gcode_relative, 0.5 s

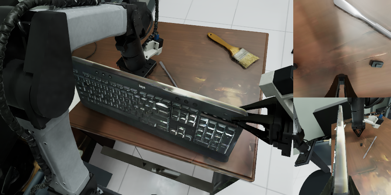R 261 -44 169, 2 94 -33, 97 -10 -23, 23. L 366 235 33, -1 0 -100, -28 -96 1, 10. Camera 72 9 570, 39 31 -87, 35 -92 -17

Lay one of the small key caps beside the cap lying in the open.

T1 G91 G1 X0.0 Y0.0 Z0.0 A0.0 B0.0 C0.0 S12.2
T2 G91 G1 X48.6 Y37.5 Z8.4 A-1.0 B-3.7 C0.0 S0.0
